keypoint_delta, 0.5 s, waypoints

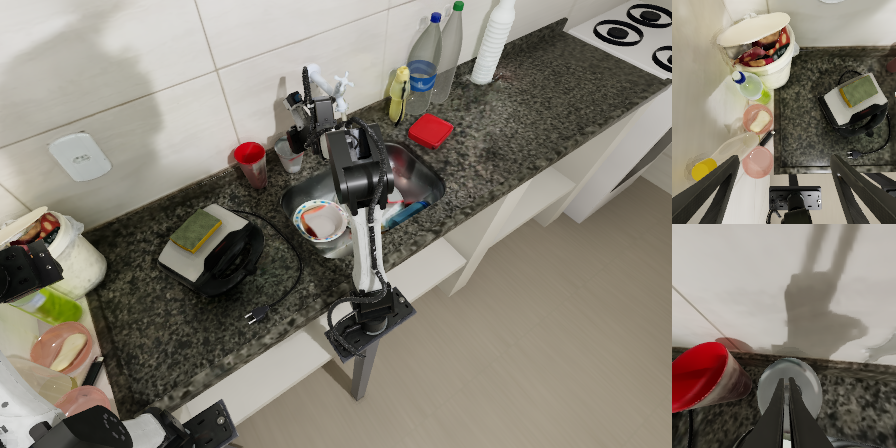R -139 697 803, -63 45 64, 75 10 66, 5. L -501 516 254, -27 86 42, 84 -1 55, 94. Camera 967, -1 82 57, 100 1 0

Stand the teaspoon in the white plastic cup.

R500500500485498486517503514 L500500500496500497504500502
